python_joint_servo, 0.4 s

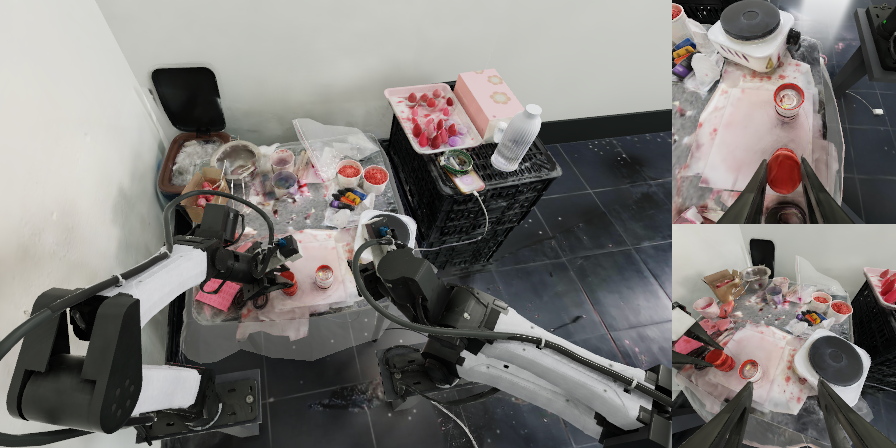R joints 48 25 19 -28 25 17, 198 -112 143, 82 29 -50, 33 -94 -1, 63. L joints -17 80 36 -28 41 61, 217 51 67, 5 -70 -72, -100 -9 2, 31. Camera -123 -2 775, 54 -8 -84, -15 -99 0
right.servo_j([0.844, 0.437, 0.336, -0.493, 0.439, 0.293])
right.gripper.move(0.063)
left.servo_j([-0.292, 1.390, 0.630, -0.482, 0.715, 1.060])
left.gripper.move(0.031)

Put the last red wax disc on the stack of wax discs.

right.servo_j([0.845, 0.436, 0.339, -0.499, 0.422, 0.273])
right.gripper.move(0.062)
left.servo_j([-0.295, 1.383, 0.625, -0.476, 0.711, 1.058])
left.gripper.move(0.025)
